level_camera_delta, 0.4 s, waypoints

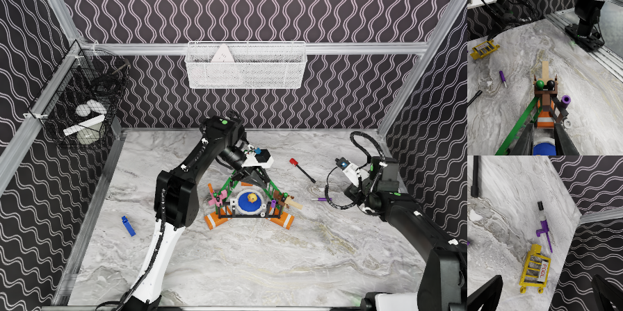R 410 744 510, 19 63 75, 62 -67 41, 92. L 90 716 477, 75 51 -42, -49 1 -87, 23. Camera 891, -1 78 63, 100 1 0

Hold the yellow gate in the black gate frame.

R574559506462526567501 L500500500500500500501
